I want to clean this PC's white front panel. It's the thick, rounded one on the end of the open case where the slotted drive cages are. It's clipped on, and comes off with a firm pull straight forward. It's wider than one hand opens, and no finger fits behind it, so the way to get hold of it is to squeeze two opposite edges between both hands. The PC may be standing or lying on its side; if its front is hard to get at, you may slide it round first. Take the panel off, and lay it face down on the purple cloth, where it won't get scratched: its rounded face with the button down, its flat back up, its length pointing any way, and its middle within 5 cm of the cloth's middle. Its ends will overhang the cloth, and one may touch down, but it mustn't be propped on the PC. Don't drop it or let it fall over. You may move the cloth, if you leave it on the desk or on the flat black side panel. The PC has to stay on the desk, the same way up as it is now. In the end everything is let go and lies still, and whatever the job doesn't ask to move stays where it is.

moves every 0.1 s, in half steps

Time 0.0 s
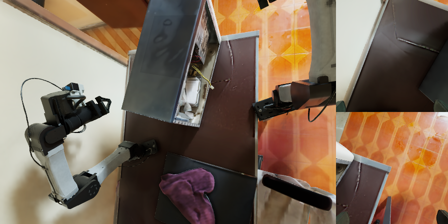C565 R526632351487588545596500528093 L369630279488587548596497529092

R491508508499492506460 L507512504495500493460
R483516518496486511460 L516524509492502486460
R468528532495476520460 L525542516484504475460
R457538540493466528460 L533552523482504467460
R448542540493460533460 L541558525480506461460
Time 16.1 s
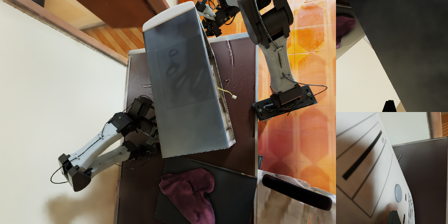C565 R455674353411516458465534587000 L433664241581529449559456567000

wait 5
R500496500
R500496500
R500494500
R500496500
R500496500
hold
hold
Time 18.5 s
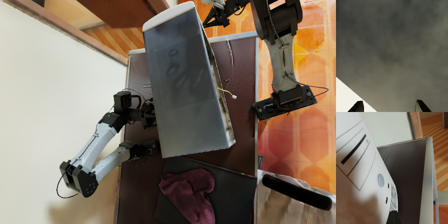C565 R464672364407519469476532592000 L424664266597522488524426563055

R525508512504506493500 L482528552512488491500
R527510509504506493500 L481530554511488492500
R531508499504504493500 L482528556511490492500
R528506491504504493500 L485524563516490493500
R528508486504502493500 L485522572518490492500
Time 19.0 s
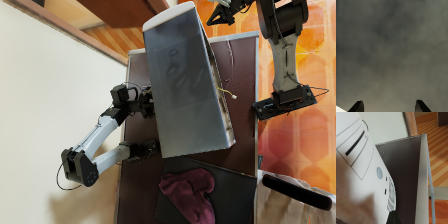C565 R469672365406521473481532593000 L421666280598518500515416553055

R527506481504502493500 L485518572516492493500
R526506478504502493500 L486518575510492494500
R525508475504502493500 L484512581515492494500
R523506476503502495500 L486510582516492495500
R521508475 L486512582514492496500
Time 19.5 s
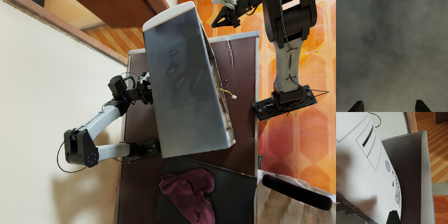C565 R474671360406524476484531594000 L418667299599512510508406534055

R517508473503500495500 L486514582514492496500
R514508471503498495500 L486516582514492496500
R510506469503498495500 L488518583512492495500
R509508468 L488520583511492497500
R507508467500496496500 L492522583509490496500
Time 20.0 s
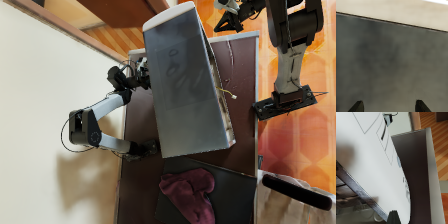C565 R476670354407526476484531594000 L416667318598507517504401515055

R502508471500496496500 L495522578509490496500
R499510474500496496500 L496524569504490497500
R498510476500496496500 L496526560499490497500
R496510482 L495522545501490498500
R494510485 L497524542498490499500
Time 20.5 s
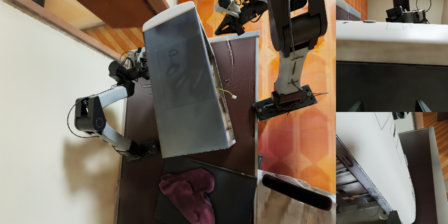C565 R477670350407527476484529594000 L416667328598502519501400505055

R493510484497496496500 L497524537498490499500
R493510484495494497500 L498522536500490500500
R493510484495494497500 L500524532498490499500
R492512486497494496500 L501524531499490497500
R491512488499494497500 L501524531498490499500
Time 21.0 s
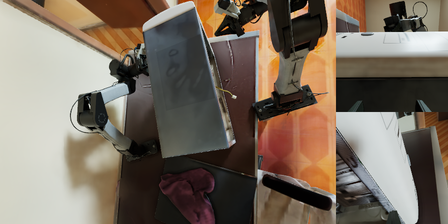C565 R477670349407527475483530594000 L416667333598500520500400500055

R492512486497494496500 L502526529497490498500
R492510486 L503522527498492499500
R493512487 L503524520496492500500
R494510490 L503524515494492499500
R494510490 L503524511494494499500
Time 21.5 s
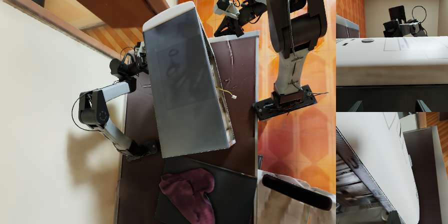C565 R476670349407527474482530594000 L416667336598500522500400499055

R494510490 L503524511494494499500
R494510490 L501524510493494501500
R496510491 L501524510496494500500
R498508495 L502520508496494500500
R499506497 L502514505
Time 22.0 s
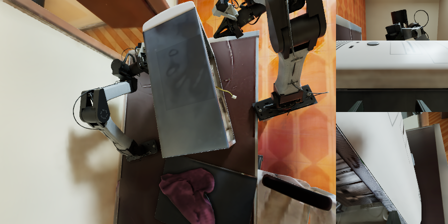C565 R476671348408528472481530593000 L415670337597500525500400501055

R501506498 L501506503
R500504500
hold
L502502497
L502502497
L502502497
L502502497
L502502497
L502502497
L502502497
hold
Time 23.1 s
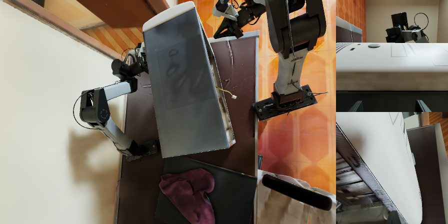C565 R476671347408528472481531593000 L415670338597500526500400501055

hold
hold
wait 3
R493500501 L517502503
R487500502 L531502506
R488500500 L534502510
